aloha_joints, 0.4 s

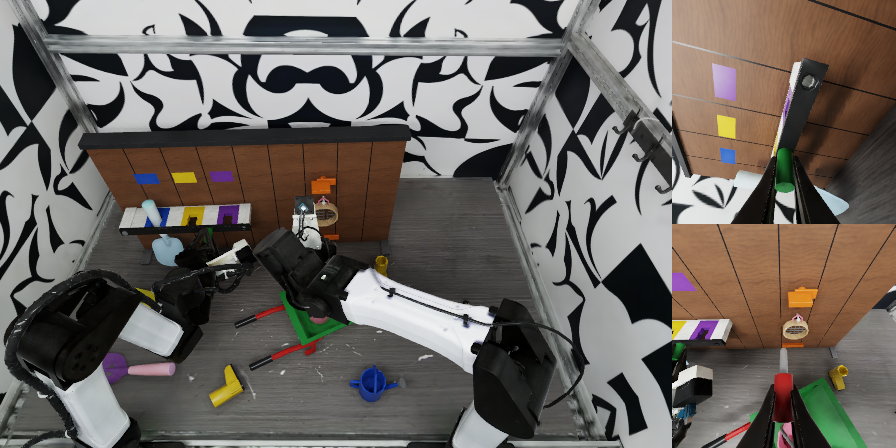R joints 56 94 76 -27 45 34, 339 -16 238, 86 3 -51, 4 -100 0, 16. L joints -24 103 26 78 -27 76, 411 210 157, 100 7 0, 2 -25 -97, 18. Camera -127 -58 870, 63 -2 -78, 0 -100 2
[-0.417, 1.791, 0.448, 1.368, -0.475, 1.324, 0.19, 0.982, 1.634, 1.333, -0.469, 0.777, 0.587, 0.17]

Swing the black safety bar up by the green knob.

[-0.413, 1.791, 0.452, 1.356, -0.472, 1.313, 0.18, 0.982, 1.634, 1.333, -0.469, 0.777, 0.587, 0.02]
